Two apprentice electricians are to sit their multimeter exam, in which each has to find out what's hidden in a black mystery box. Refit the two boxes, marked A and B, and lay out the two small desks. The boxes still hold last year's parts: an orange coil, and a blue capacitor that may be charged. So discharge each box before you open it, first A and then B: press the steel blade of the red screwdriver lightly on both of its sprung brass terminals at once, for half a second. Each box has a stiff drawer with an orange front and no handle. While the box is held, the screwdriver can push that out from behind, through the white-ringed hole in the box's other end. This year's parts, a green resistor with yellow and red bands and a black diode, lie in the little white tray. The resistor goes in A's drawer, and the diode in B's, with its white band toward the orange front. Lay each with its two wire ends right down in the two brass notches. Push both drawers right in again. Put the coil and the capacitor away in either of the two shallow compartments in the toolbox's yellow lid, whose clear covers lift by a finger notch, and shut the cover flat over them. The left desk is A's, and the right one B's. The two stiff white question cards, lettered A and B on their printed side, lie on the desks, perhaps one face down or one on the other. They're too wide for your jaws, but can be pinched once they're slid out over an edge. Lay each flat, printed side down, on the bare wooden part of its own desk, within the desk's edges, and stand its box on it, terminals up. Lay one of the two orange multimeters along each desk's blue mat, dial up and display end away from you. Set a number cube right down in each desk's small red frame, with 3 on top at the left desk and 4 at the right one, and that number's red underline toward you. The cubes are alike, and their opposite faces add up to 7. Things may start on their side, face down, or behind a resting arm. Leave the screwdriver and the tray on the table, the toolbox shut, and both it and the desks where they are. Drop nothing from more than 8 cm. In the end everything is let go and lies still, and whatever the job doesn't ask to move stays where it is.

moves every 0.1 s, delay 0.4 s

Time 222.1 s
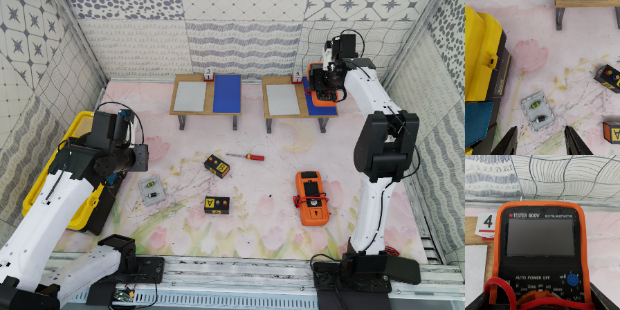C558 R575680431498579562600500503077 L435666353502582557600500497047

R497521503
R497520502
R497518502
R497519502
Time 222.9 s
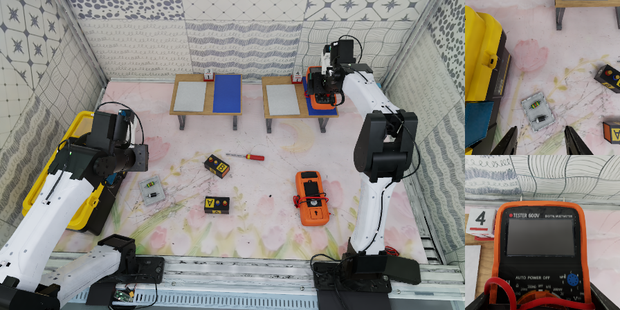C558 R575682432498577563600500503077 L435666353502582557600500497047

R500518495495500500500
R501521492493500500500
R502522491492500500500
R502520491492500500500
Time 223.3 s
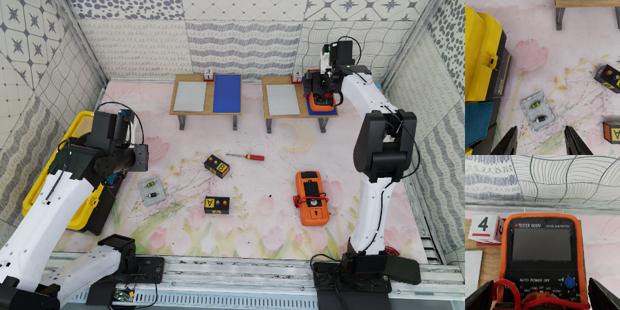C558 R574681434498574567600500504092 L435666353502582557600500497047

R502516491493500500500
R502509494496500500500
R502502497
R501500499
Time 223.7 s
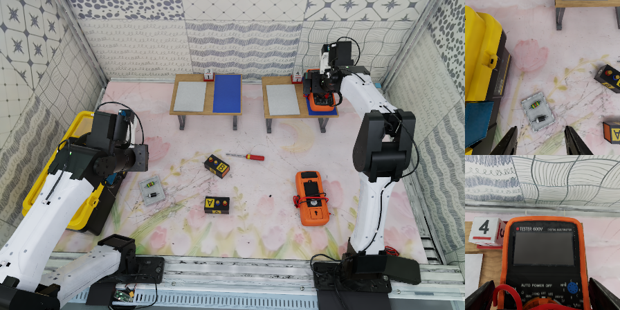C558 R574684433498576565600500504092 L435666353502582557600500497047

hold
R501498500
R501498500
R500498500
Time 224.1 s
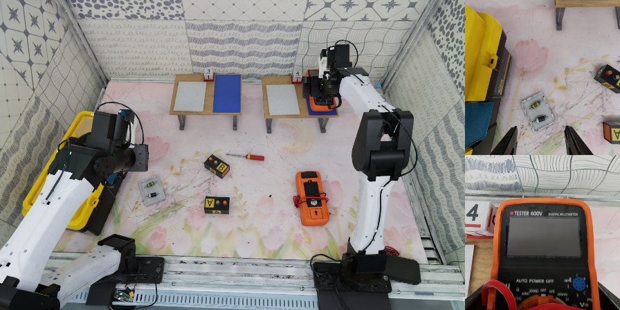C558 R574687432498579562600500504092 L435666353502582557600500497047

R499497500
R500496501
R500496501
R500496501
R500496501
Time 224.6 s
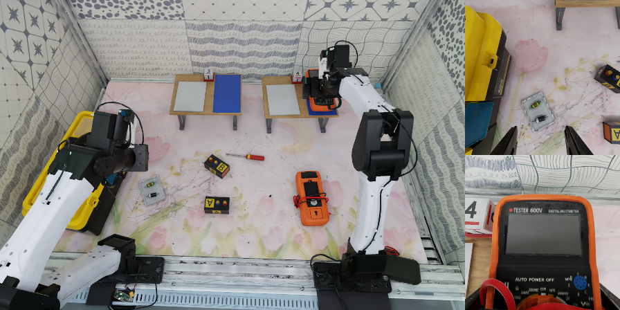C558 R574687431498579561600500504092 L435666353502582557600500497047

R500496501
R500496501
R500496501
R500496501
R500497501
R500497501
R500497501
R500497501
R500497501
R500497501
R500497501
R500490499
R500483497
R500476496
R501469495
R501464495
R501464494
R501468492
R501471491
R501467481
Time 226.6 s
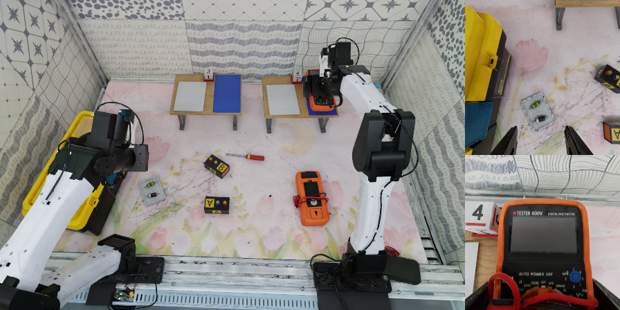C558 R574681431498578562600500504092 L435666353502582557600500497047

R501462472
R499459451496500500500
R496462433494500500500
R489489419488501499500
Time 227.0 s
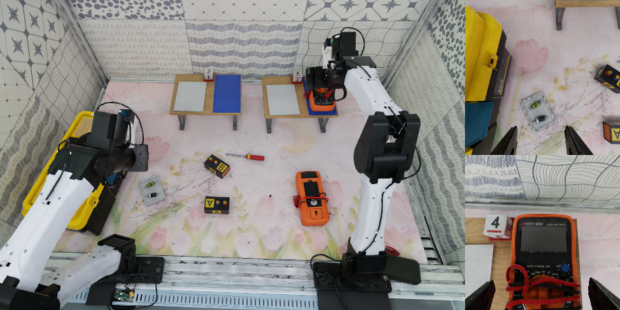C558 R574674430498578563600500504092 L435666353502582557600500497047

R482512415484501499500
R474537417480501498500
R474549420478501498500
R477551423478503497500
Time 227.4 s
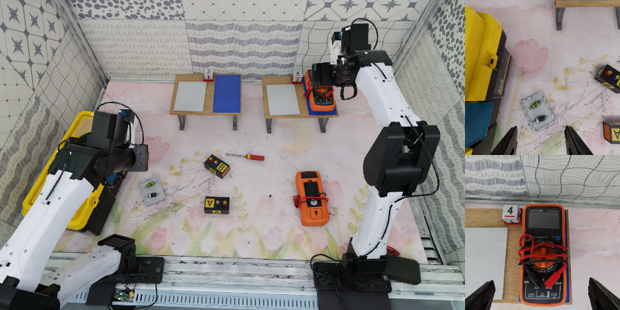C558 R572660410497579561600500504092 L435666353502582557600500497047

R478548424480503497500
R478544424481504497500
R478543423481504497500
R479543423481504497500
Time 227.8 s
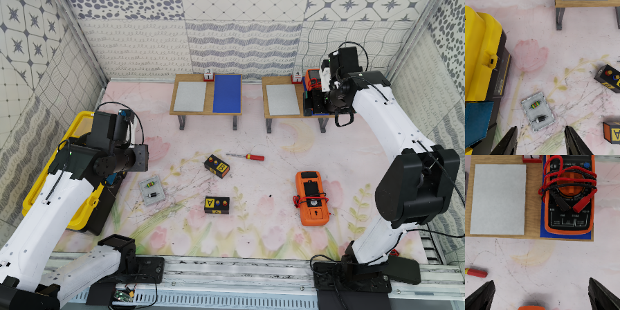C558 R562671387496589546600501507092 L435666353502582557600500497047

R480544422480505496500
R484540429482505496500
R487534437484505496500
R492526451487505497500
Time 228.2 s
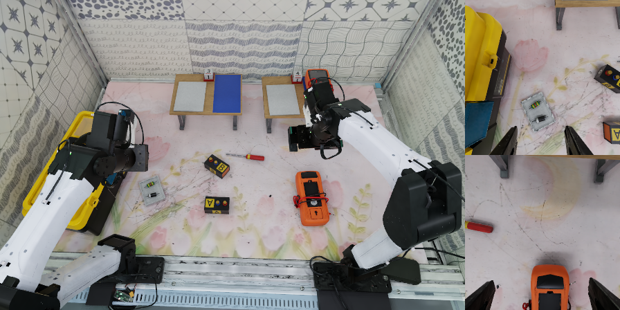C558 R551686361496596527600502508092 L435666353502582557600500497047

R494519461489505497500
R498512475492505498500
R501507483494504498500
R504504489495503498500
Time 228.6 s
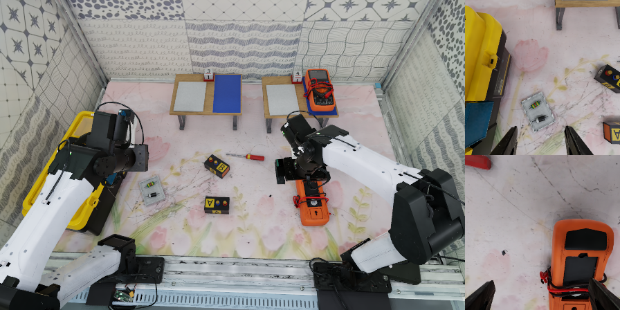C558 R544696343498599513600501507092 L435666353502582557600500497047

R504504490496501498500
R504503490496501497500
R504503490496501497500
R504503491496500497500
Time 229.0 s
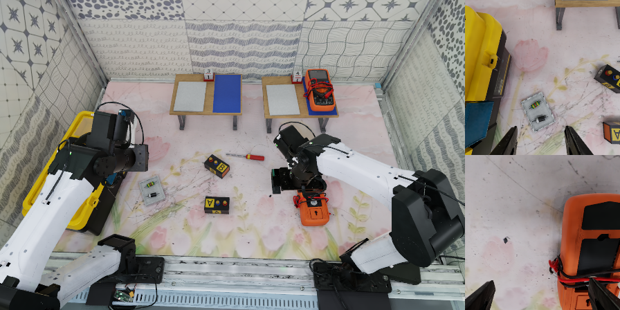C558 R543698341498599511600501504092 L435666353502582557600500497047

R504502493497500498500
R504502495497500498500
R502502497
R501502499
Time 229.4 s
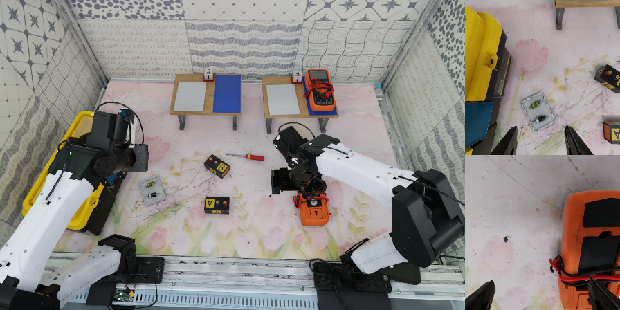C558 R543698340499599510600501504092 L435666353502582557600500497047

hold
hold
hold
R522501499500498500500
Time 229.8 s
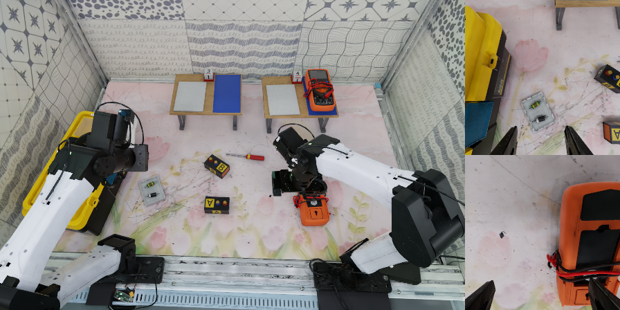C558 R544698338500600508600500504092 L435666353502582557600500497047

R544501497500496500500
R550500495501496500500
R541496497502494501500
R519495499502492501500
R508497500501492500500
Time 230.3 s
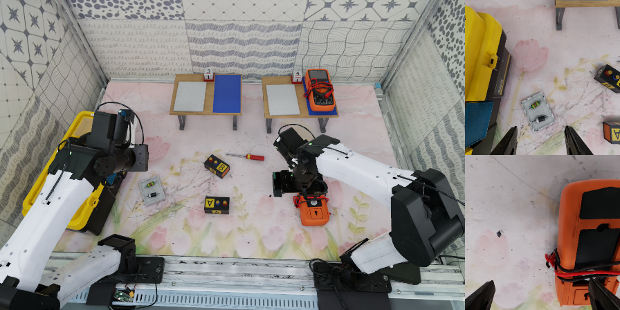C558 R552700337501600506600499502092 L435666353502582557600500497047

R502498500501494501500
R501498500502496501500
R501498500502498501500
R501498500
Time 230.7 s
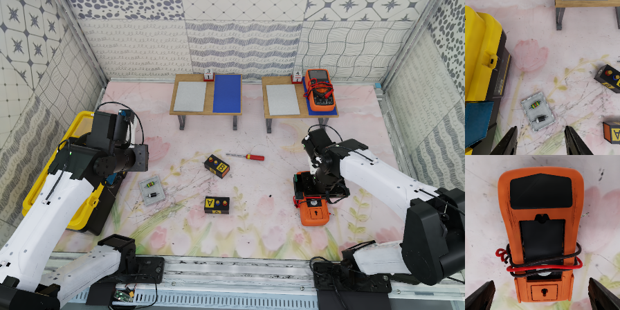C558 R559699336501600506600498505092 L435666353502582557600500497047

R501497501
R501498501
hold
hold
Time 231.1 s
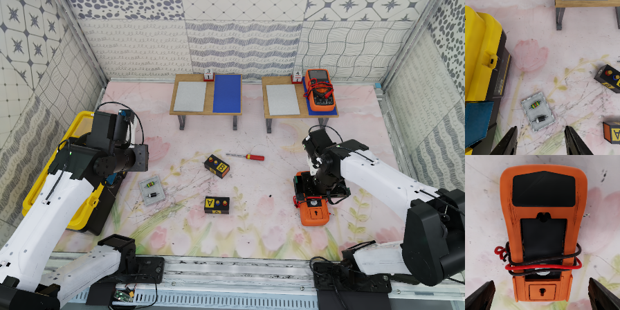C558 R559699336501600507600498508092 L435666353502582557600500497047

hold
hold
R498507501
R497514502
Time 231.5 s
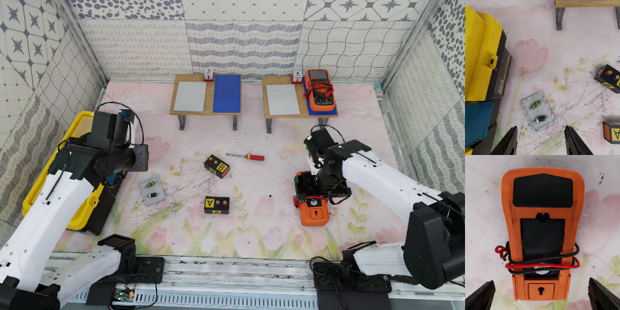C558 R560698336501600507600499508092 L435666353502582557600500497047

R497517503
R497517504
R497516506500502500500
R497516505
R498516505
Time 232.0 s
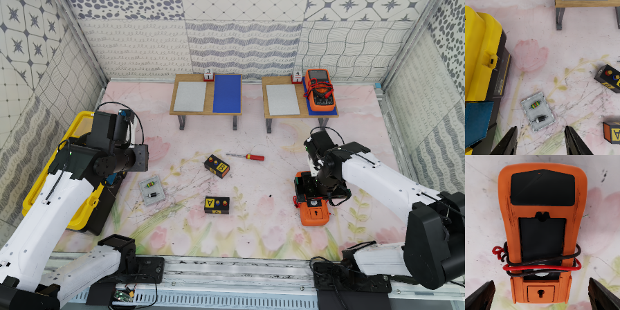C558 R560701335501600507600499508092 L435666353502582557600500497047

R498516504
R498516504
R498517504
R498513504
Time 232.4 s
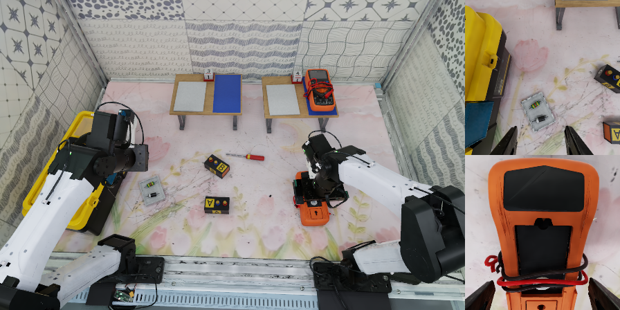C558 R560706336501600507600499508092 L435666353502582557600500497047

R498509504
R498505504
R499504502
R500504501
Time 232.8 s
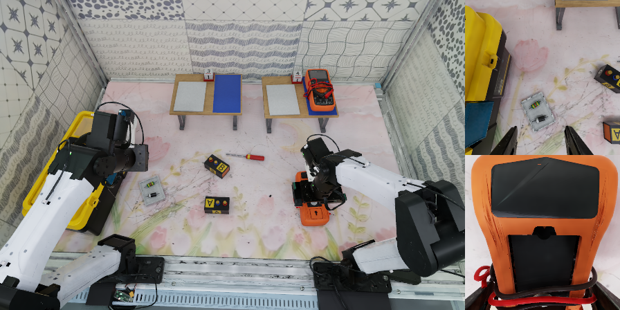C558 R560709336501600507600499508092 L435666353502582557600500497047

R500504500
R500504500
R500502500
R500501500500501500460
